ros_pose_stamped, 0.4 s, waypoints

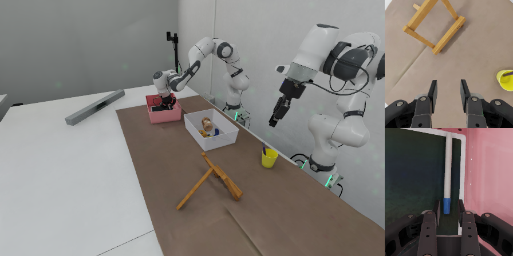R 537 -523 36, -31 -30 -90, -95 14 28, 29. L 442 383 354, 31 -7 -95, -71 -68 -19, 34. Camera 1005 826 727, -38 -76 -53, -90 44 0
right_pose: {position: {x: 0.5372, y: -0.5232, z: 0.0358}, orientation: {x: 0.655, y: -0.723, z: 0.007, w: 0.218}}
right_gripper: {position: 0.0291}
left_pose: {position: {x: 0.4421, y: 0.3831, z: 0.3541}, orientation: {x: -0.902, y: 0.401, z: -0.159, w: 0.034}}
left_gripper: {position: 0.0344}

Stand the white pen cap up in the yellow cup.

right_pose: {position: {x: 0.5368, y: -0.5245, z: 0.0286}, orientation: {x: 0.657, y: -0.721, z: 0.005, w: 0.221}}
right_gripper: {position: 0.0287}
left_pose: {position: {x: 0.4423, y: 0.3831, z: 0.3543}, orientation: {x: -0.900, y: 0.405, z: -0.157, w: 0.030}}
left_gripper: {position: 0.0348}
